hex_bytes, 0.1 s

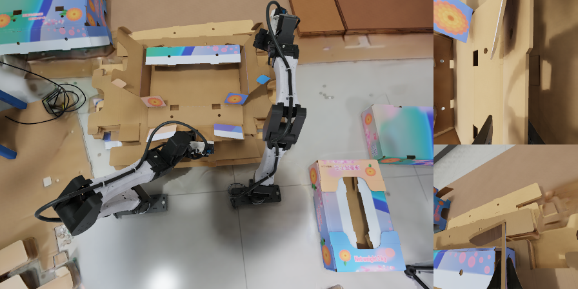R 182 729 733, -30 52 80, 89 44 5, 3. L -57 887 383, 42 56 71, 5 77 -64, 29. Camera 1017, 3 93 36, 100 -3 0

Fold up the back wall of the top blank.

800800800800800800FFF7EB7F67FE7FF7F67F8B23
